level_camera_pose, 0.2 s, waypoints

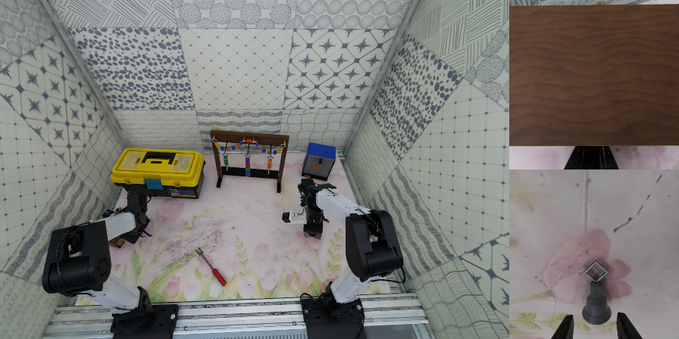R 244 817 373, 15 99 -4, 22 1 98, 35. L -483 847 371, -55 82 17, 30 0 95, 13. Camera 876, 1 77 64, 100 -2 0
R561704343515599496522501598035 L379712343445582517530500595013

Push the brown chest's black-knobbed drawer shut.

R562709344515599497522500597035 L379712343446582517530500595026
